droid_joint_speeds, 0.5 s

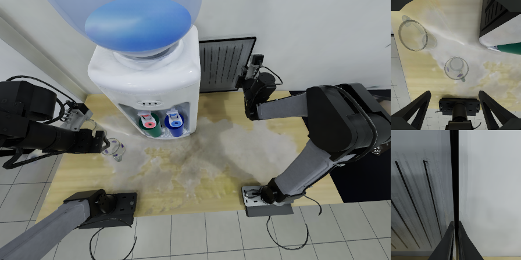R joints 6 113 52 63 7 -5, 533 -269 184, 100 -2 1, -2 -100 6, 8. L joints 4 62 57 -74 1 4, 191 327 160, 19 2 -98, 0 -100 -2, 91. Camera 48 -3 563, 42 -5 -91, -5 -100 3

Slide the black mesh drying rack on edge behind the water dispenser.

[0.31, 0.15, 0.11, 0.03, 0.27, 0.06, 1.00, 0.00, 0.00, 0.00, 0.00, 0.00, 0.00, 0.00]
